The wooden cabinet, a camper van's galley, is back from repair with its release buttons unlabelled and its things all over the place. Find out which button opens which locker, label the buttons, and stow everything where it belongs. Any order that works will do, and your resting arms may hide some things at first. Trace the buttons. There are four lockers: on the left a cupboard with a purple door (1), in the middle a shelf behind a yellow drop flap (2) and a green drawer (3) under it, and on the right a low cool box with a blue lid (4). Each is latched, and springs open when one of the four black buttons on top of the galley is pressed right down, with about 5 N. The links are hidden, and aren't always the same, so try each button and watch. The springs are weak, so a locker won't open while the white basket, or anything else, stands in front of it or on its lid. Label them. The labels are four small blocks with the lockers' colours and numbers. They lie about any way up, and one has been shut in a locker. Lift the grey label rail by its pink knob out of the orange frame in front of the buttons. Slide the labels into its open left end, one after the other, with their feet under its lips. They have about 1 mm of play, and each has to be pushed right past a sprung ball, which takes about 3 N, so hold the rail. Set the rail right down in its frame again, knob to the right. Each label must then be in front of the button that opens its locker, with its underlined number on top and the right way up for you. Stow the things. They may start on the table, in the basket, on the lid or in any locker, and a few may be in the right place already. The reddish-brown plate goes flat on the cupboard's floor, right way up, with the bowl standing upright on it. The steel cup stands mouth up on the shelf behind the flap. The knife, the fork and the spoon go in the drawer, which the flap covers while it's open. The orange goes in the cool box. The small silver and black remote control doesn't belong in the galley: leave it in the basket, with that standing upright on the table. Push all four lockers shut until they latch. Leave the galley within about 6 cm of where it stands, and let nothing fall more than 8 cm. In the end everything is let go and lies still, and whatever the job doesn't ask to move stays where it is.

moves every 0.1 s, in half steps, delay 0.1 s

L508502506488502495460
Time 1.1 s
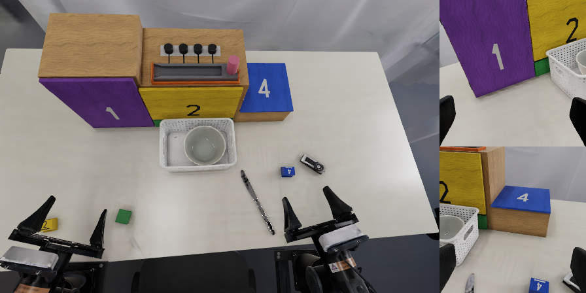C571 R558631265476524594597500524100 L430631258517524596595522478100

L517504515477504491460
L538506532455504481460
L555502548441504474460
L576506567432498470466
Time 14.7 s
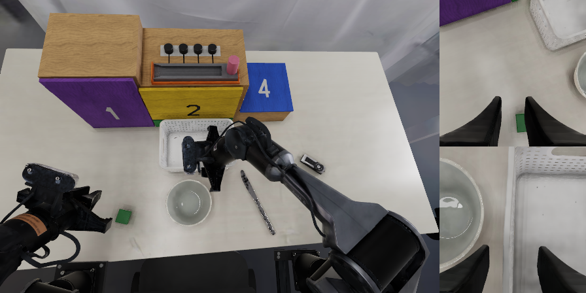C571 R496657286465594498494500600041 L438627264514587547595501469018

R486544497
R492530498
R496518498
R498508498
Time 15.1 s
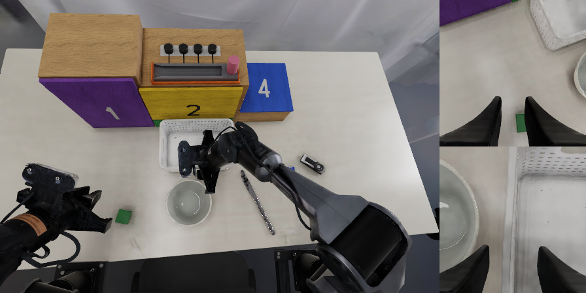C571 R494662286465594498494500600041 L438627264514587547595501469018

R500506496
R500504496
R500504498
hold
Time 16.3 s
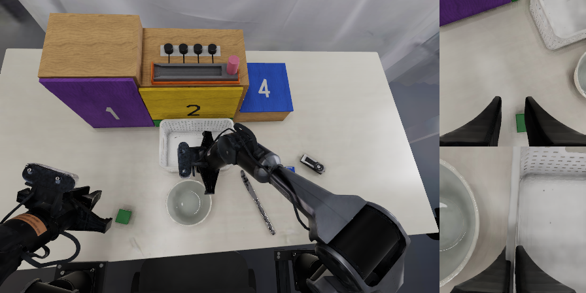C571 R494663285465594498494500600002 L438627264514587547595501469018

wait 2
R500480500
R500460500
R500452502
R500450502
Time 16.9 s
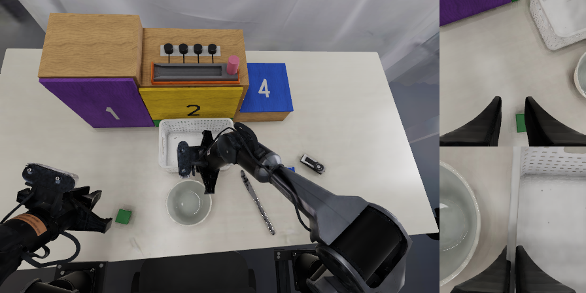C571 R494661285466594497494501600002 L438627264514587547595501469018

R500460506
R499472510
R499480510
R499482510
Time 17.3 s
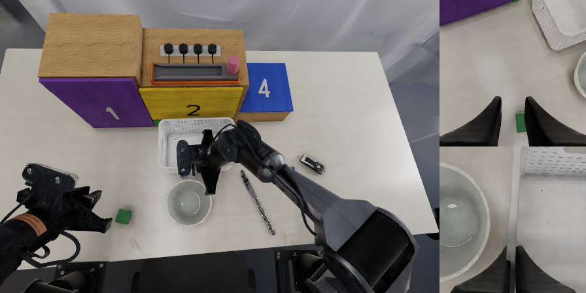C571 R494658284466594495493502600002 L438627264514587547595501469018

R497482510
R497482510
R498486508
R500490506
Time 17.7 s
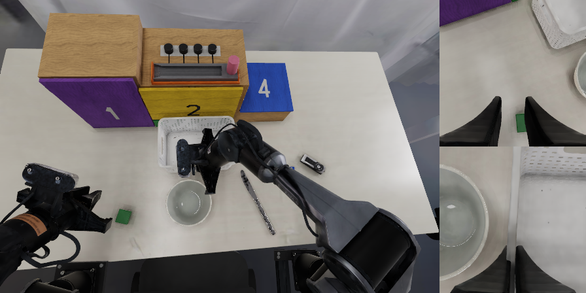C571 R494657285466594497493501600002 L438627264514587547595501469018

R500496504
hold
hold
hold
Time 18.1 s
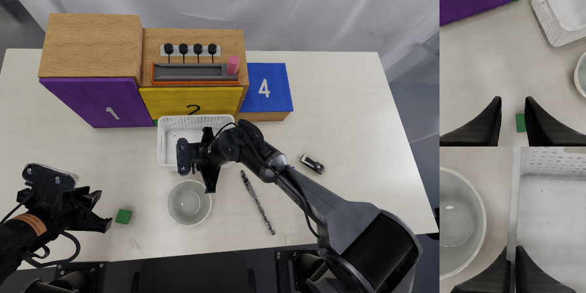C571 R494656285466594498493500600002 L438627264514587547595501469018

R519482491502502502499
R539466482506502504499
R573446479508504504499
R598440478508506504499
R627446482504508500499
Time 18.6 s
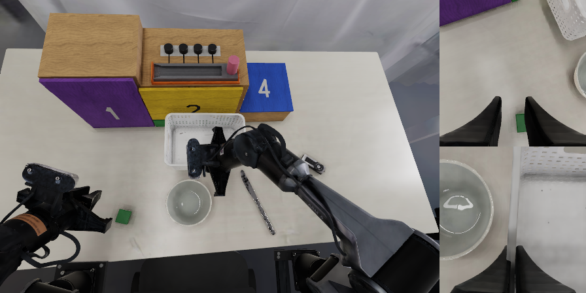C571 R501648284463593502497496600002 L438627264514587547595501469018

R647456483502508498499
R659472486498508494499
R663480486497508492499
R663486492497514492499
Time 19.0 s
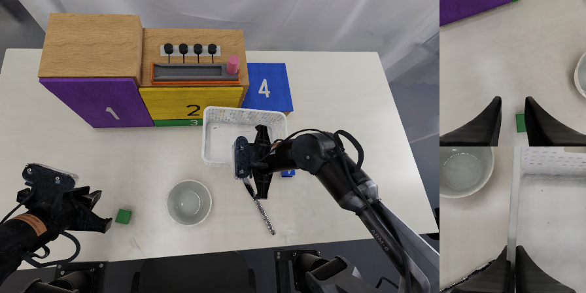C571 R525639283464593508504494600002 L438627264514587547595501469018

R664488498498518494499
R661492514502528496499
R659494526504536500499
R654502538506544502499
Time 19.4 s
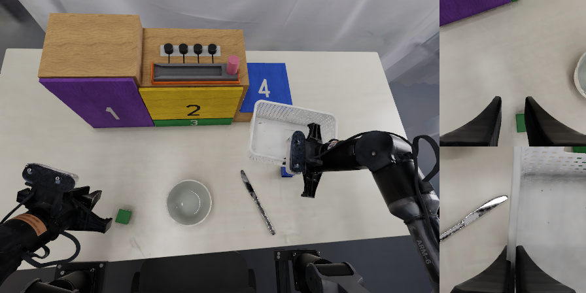C571 R554636285468594514520492598002 L438627264514587547595501469018

R651506548508546504499
R643526559504544506499
R636546565500540506499
R628572570496534504499
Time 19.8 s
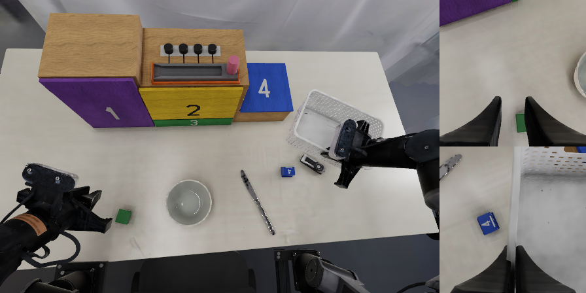C571 R579637292472593524545490589002 L438627264514587547595501469018

R620588574494528502499
R596594564494520500499
R579594555494516500499
R548580537496510502499
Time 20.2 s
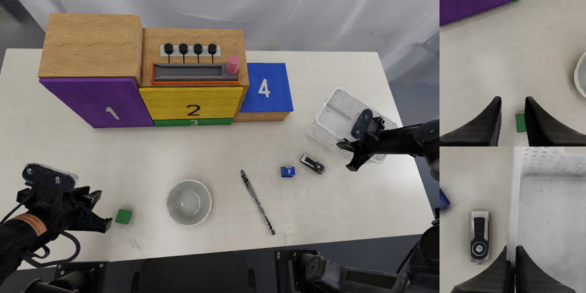C571 R598650303476594525559494580002 L438627264514587547595501469018

R527568522496506502499
R509552511
R501544508
R500530506
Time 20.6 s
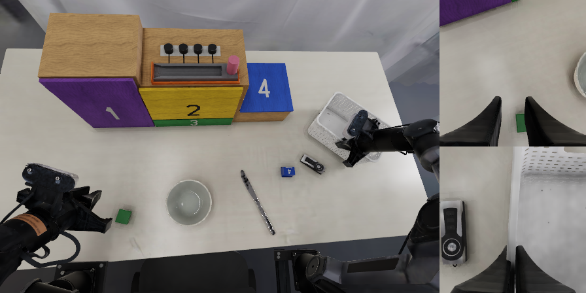C571 R604660306477595523562496578002 L438627264514587547595501469018

R496522502
R492516498
R492514496
R492514496
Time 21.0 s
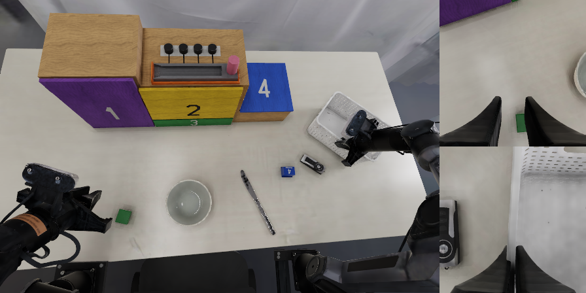C571 R604662307478594524562495578002 L438627264514587547595501469018

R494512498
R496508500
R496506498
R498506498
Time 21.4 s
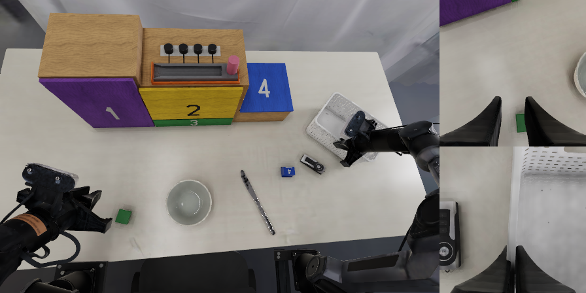C571 R603663307477594524562495578002 L438627264514587547595501469018

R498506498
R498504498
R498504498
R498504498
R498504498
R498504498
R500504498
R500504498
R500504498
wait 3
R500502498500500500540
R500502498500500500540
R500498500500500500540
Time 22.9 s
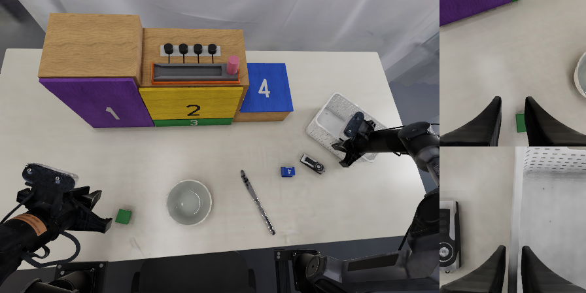C571 R603664306477594523563496578022 L438627264514587547595501469018

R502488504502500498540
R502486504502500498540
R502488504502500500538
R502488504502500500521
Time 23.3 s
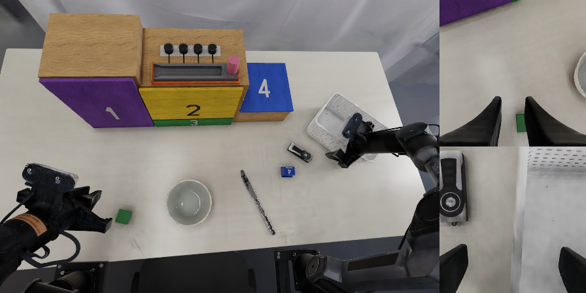C571 R603665306477595523562496578085 L438627264514587547595501469018

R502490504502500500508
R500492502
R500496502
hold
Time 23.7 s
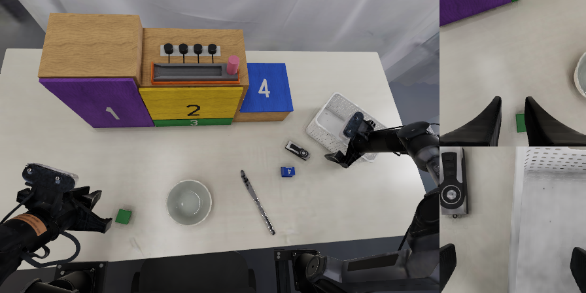C571 R603664307477594524562495578099 L438627264514587547595501469018

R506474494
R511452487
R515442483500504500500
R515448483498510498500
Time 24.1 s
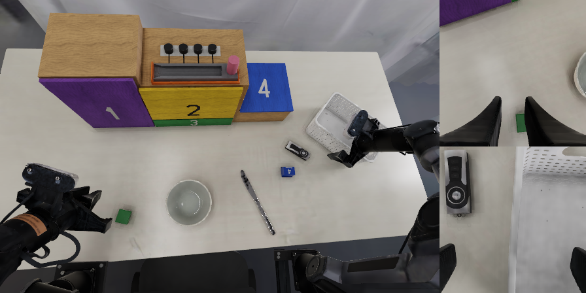C571 R604659306477594524562495579099 L438627264514587547595501469018

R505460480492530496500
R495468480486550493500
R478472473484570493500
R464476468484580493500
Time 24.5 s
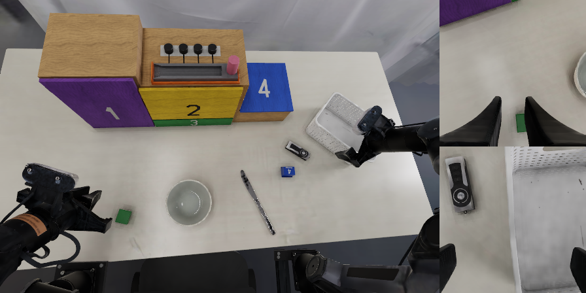C571 R605651303484596524574496567099 L438627264514587547595501469018

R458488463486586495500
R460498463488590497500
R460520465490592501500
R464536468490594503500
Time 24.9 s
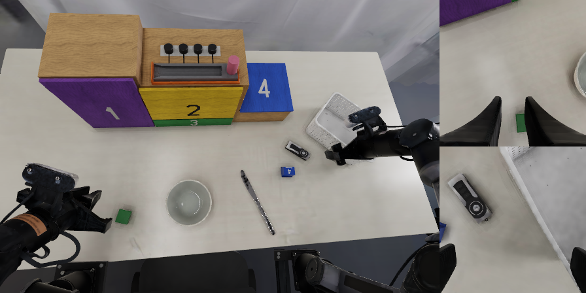C571 R597648297496598520596498527099 L438627264514587547595501469018

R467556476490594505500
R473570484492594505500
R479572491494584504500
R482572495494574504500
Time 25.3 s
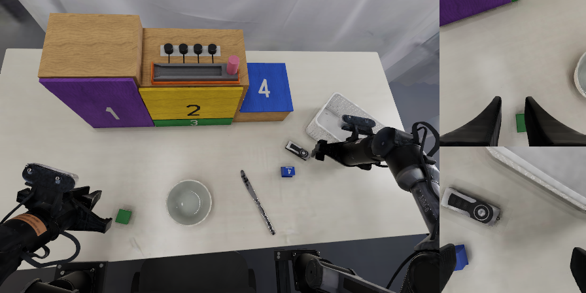C571 R590655292503599514597501475099 L438627264514587547595501469018

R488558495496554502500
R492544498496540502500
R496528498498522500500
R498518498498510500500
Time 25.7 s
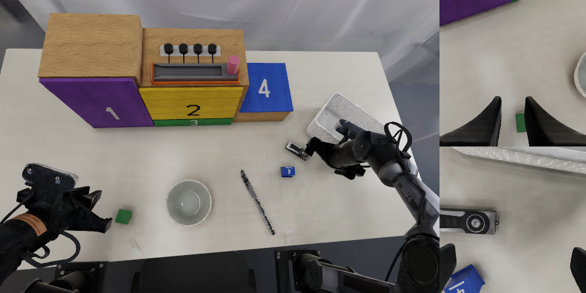C571 R588662291505599510584501446099 L438627264514587547595501469018

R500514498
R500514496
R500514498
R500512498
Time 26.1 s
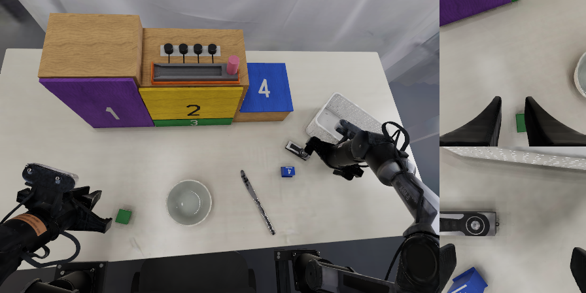C571 R588663292505599510583501444099 L438627264514587547595501469018

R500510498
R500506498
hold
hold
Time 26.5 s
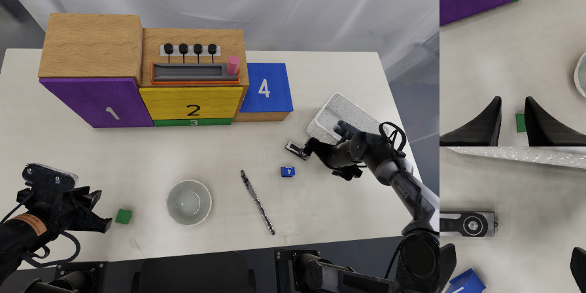C571 R588664291505599509583501445099 L438627264514587547595501469018

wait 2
R483500515
R468500532
R451498549
R442494560502498500500
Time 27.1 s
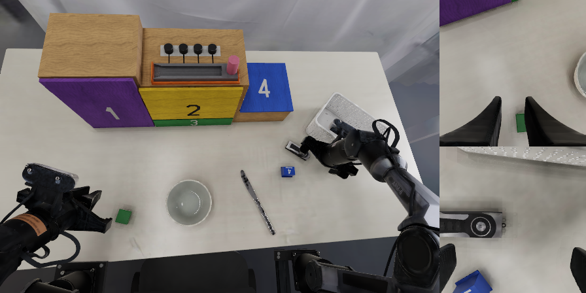C571 R585665294505599509583500445099 L438627264514587547595501469018

R451494549
R464494536
R483496519
R493494510
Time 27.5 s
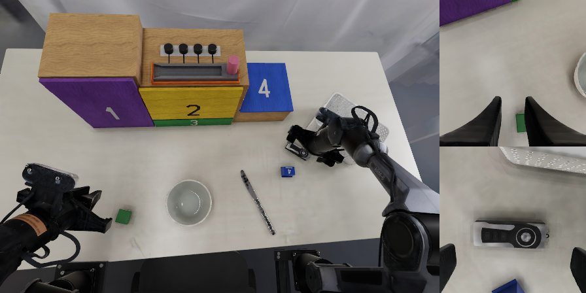C571 R577665302505599510584501446099 L438627264514587547595501469018

R500494504
R500494502
R500494502
R500494504
R500496502
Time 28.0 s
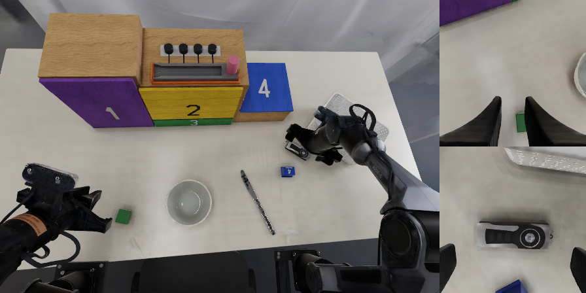C571 R576665302505599510584501446099 L438627264514587547595501469018

hold
hold
hold
R502520502
R502540504
